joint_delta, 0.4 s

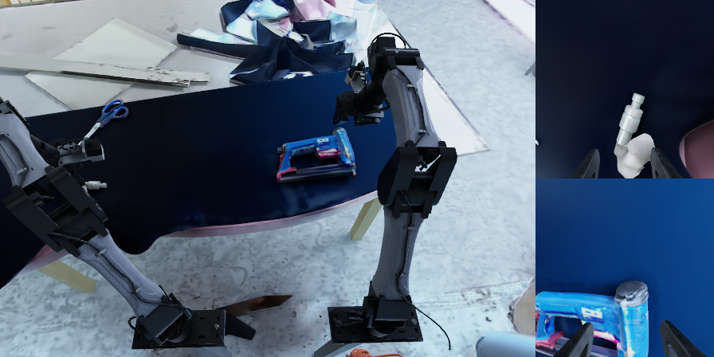R joints -2 126 132 -81 -14 -4, 476 -202 182, 25 25 -93, 10 -97 -23, 61. L joints 43 125 127 -90 16 116, 339 487 155, 20 -19 -96, -95 -30 -14, 46. Camera -118 22 831, 54 -1 -84, -2 -100 0

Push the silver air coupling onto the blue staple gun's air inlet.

R502501488525517501501 L507455422594527504499
